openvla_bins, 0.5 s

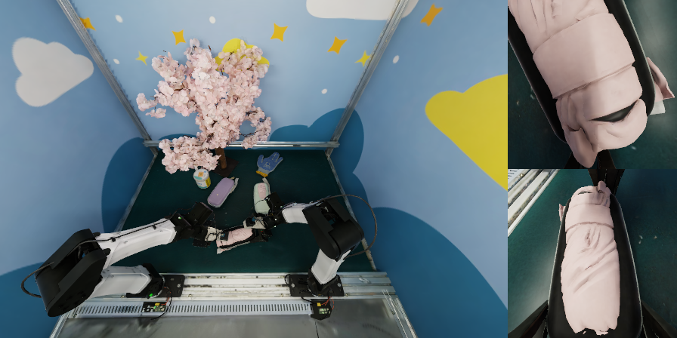R -17 291 762, -78 53 32, -26 -75 61, 80. L -180 306 747, 33 51 79, -15 86 -49, 10. Camera 803, 2 -63 -78

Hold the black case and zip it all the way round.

128 128 128 128 128 127 113 132 141 118 128 93 95 21
